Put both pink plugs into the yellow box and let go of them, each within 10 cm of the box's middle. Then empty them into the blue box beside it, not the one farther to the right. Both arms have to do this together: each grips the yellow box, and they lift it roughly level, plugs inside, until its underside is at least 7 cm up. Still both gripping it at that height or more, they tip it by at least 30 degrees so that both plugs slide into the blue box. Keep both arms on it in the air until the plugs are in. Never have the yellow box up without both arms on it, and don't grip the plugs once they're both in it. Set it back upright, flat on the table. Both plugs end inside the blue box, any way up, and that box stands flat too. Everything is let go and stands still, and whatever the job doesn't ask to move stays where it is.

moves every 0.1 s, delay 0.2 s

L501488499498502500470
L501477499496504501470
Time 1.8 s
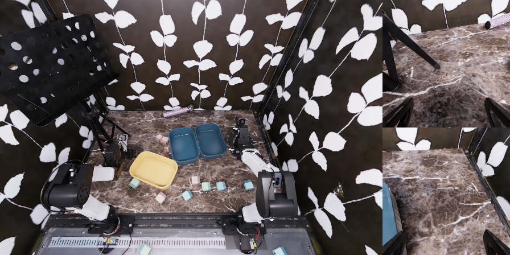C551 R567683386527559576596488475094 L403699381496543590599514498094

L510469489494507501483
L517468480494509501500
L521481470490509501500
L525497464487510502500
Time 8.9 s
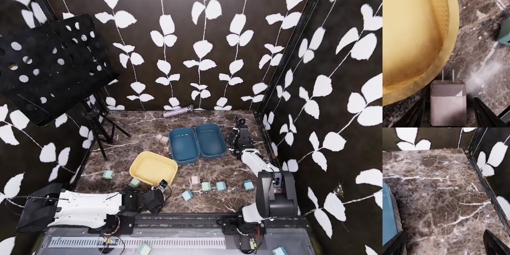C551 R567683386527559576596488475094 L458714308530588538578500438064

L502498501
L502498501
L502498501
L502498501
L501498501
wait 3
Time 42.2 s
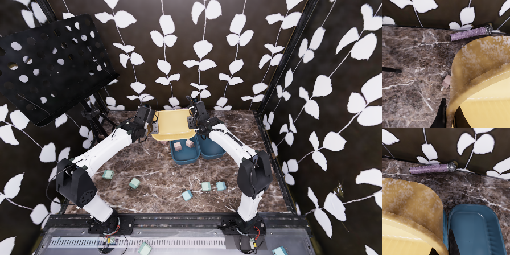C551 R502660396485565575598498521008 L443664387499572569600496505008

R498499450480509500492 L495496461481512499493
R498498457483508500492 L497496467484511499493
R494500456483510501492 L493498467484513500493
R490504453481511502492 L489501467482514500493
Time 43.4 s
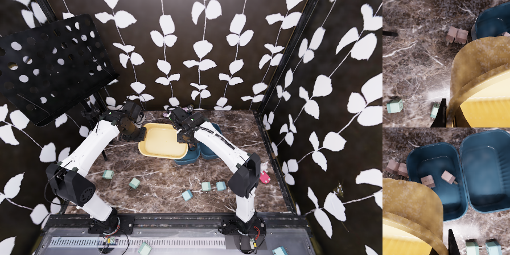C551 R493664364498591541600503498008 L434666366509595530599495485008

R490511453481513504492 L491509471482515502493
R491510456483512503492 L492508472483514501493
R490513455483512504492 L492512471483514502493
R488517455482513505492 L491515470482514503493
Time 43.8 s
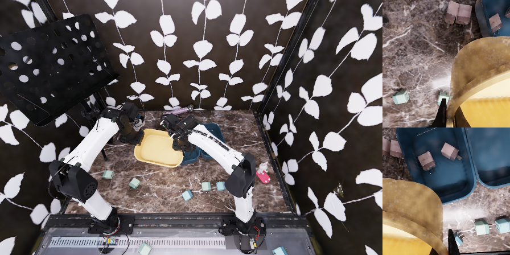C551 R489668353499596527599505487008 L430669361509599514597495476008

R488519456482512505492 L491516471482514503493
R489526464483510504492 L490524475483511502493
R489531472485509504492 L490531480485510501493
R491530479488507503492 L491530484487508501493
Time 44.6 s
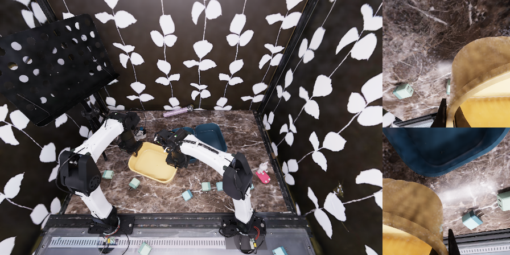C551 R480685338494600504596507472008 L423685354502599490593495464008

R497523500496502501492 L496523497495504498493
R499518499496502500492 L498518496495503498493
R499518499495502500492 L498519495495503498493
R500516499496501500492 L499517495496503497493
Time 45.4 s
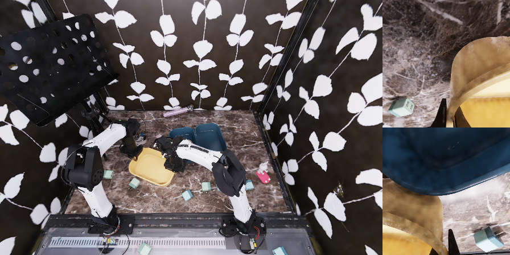C551 R476700339492600501595508471008 L419699355500599487593495463008

R503507496496502500492 L502509492496503497493
R503507496496501500492 L502508492496503497493
R503506496496501500492 L502508492496503497493
R503507496496501499492 L502509492496503497493
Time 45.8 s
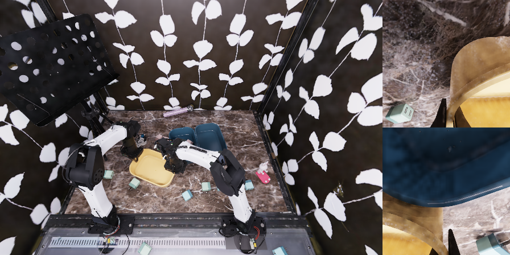C551 R476703339492600501595508471008 L419702356500599487593495463008

R504506496496501499492 L502508492496503497493
R504503496496501499492 L502505492496503497493
R504503495496502499492 L502504490495503497493
R504503495496502499492 L502504490495503497493
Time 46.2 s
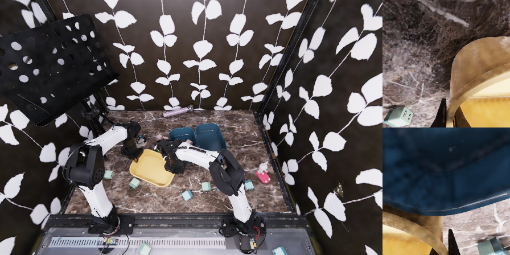C551 R476705339492600501595508471008 L419704356500599487593495463008

R504503495496501499492 L502504490495503497493
R504503496496501499492 L502504490495502497493
R504503495496502499492 L502503491496502498493
R505503495496502499492 L503503491496502498493
R505503496496502499492 L503503491496502498493
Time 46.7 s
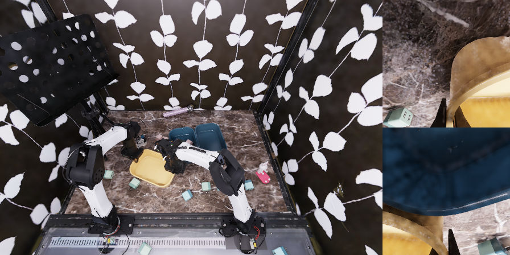C551 R476705339491600501595509471008 L419704356500599487593495463008

R504501492496505499492 L503500494495505498493
R502499489495508500492 L503498498495508498493
R501499486495511500492 L504499501494511499493
R500500485495512500492 L505498502494513499493
R500499485495513500492 L504497502495513500493
R502497489497510499492 L504496500496510499493
R503498490497509499492 L504497499497508499493
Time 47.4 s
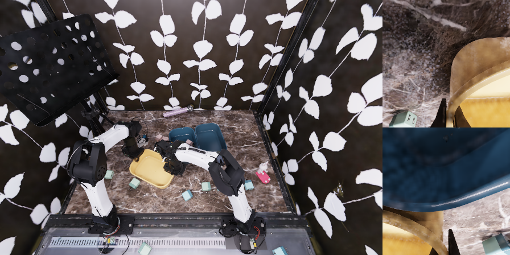C551 R474706337490599499593509464008 L419705358499599484590494456008

R504498492498508499492 L505498499497507499493
R506499494498506499492 L505499498497506499493
R506501495498505498492 L505500497497505499493
R506500495498504498492 L504500496497504499493
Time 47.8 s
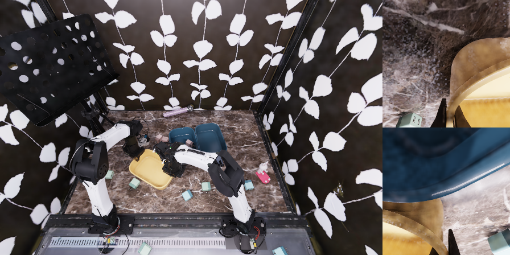C551 R473706335489599498590509458008 L419706359498599484587494451008

R506501495498504498492 L504500496497504499493
R507500495498504498492 L504500496497504499493
R507501496498504498492 L504500496497504499493
R507501496498504498492 L504500495497504499493
R507500496498503498492 L503500495497503499493
R507501496498503498492 L503500495497503499493
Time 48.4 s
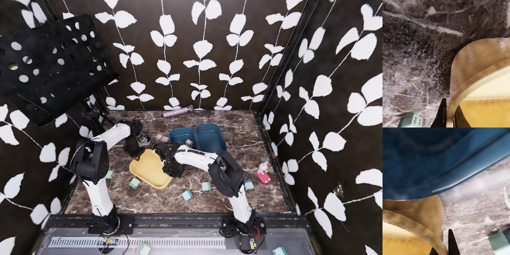C551 R473706335489599498590509457008 L420706359498599484586494450008

R507501496498503498492 L503500494497502500493
R507501496498502498532 L502500494497502500533
R507501497498502498532 L502500494497501500533
R507500497498501497524 L501500494497501500524
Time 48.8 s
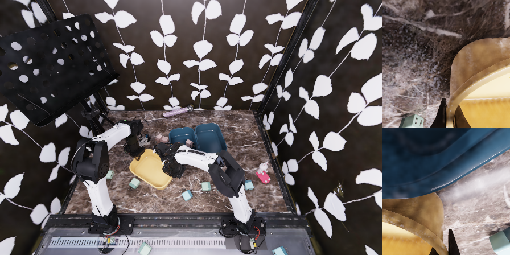C551 R473706335488599498589510456012 L420706360498599484586493449012

R510499496498500496500 L497497496
R510498496498500496500 L495496498
R509498497498500496500 L495496499
R509489498499500497500 L496487502
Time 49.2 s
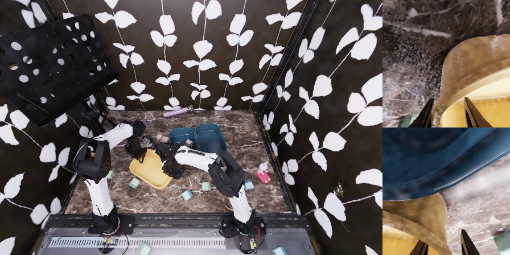C551 R472707334486599498588511454039 L422707358498598481584491446040

R506479500 L497478505
R504462502 L498462509
R503447504 L499450513
R504446504 L498452509
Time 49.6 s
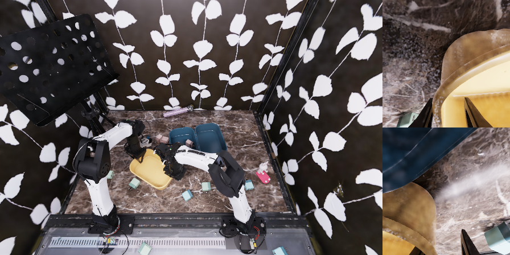C551 R475706333491599495589506454039 L422704358498598479584491447040

R507451502 L497459503
R508469500 L496477496497499501500
R507483499 L496489495496499501500
R506490500 L497498496497499501500
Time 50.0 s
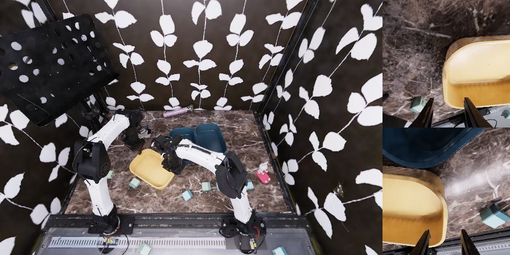C551 R474692334489599496588509454039 L422690363499599484584492447040

R503491502
R500491503502498501500 L499500503
R499492504503499502500 L499500504
R498495503 L499500504
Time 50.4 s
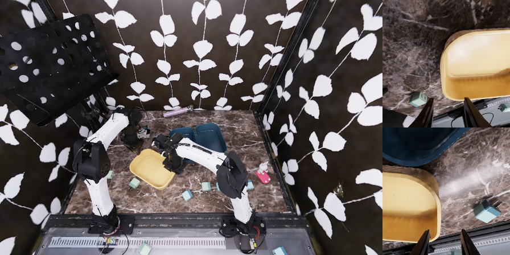C551 R476690333491599495588506454039 L422688361498598480584491447040

R499498502 L499500503
R499501502
R499503502
R499503501
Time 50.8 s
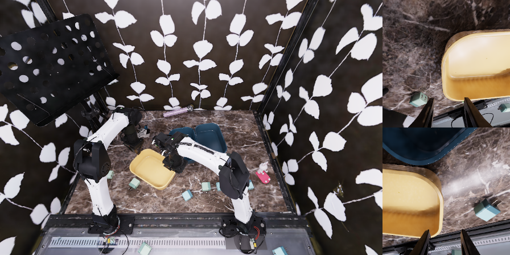C551 R476688333489599496589508455039 L421688361498598481585491447040

R499503501
R499503501
R500503500
R500503499
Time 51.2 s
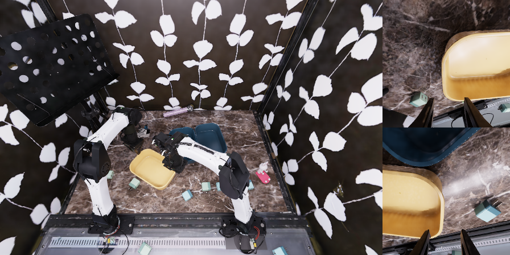C551 R476688334489599497589508455039 L421688361498598481585491447040

R501503499
R501503499
R501502499
hold
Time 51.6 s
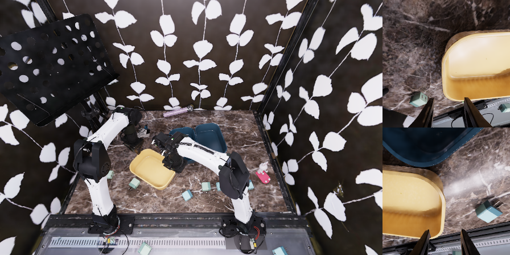C551 R476688334489599498589509455039 L421688361498598481585491447040

hold
hold
hold
hold
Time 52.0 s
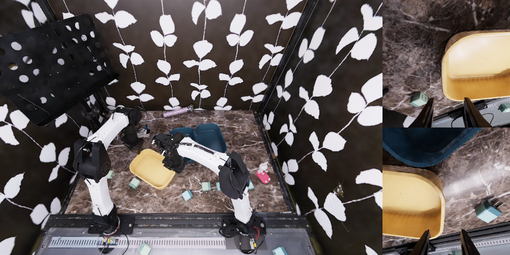C551 R476688334489599497589509455039 L421688361498598481585491447040

hold
hold
hold
hold
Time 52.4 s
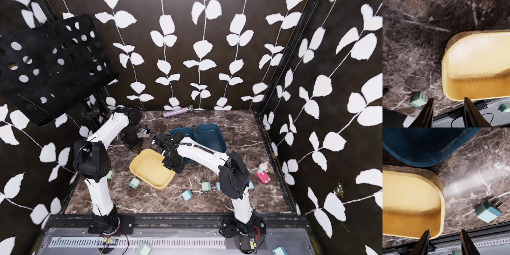C551 R476688334489599497589509455039 L421688361498598481585491447040

hold
hold
hold
hold
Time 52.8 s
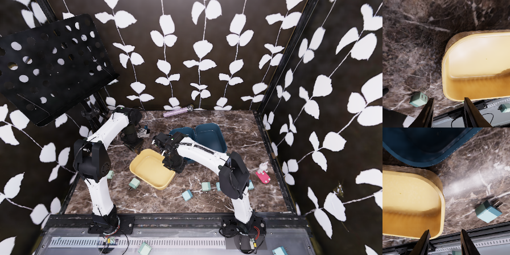C551 R476688334489599497589509455039 L421688361498598481585491447040

done
